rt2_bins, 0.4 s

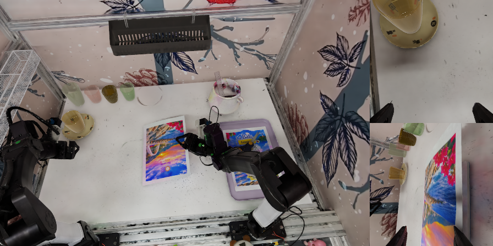R 350 -55 95, 53 72 -44, 5 -55 -84, 51. L 341 410 134, 50 -8 -86, -14 -99 1, 90. Camera -93 -41 903, 55 -4 -83, -8 -100 -1

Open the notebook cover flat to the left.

0 100 151 160 113 105 121 113 128 128 128 128 128 128 2
